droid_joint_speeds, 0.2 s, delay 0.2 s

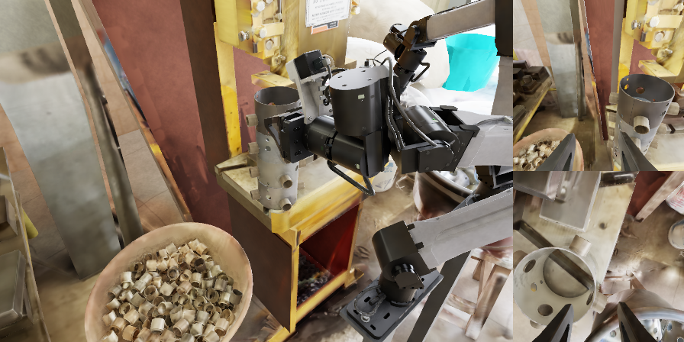R joints -18 100 77 -50 -10 -35, 379 -275 118, 33 9 -94, 31 -95 1, 44. L joints 50 32 38 -18 54 11, 232 266 317, 99 -6 -13, -6 -100 -1, 43. Camera -134 585 568, 66 -47 -59, -61 -79 -5

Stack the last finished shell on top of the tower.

[-0.01, 0.06, 0.08, -0.03, -0.01, -0.03, 0.52, 0.00, 0.00, 0.00, 0.00, 0.00, 0.00, 0.52]
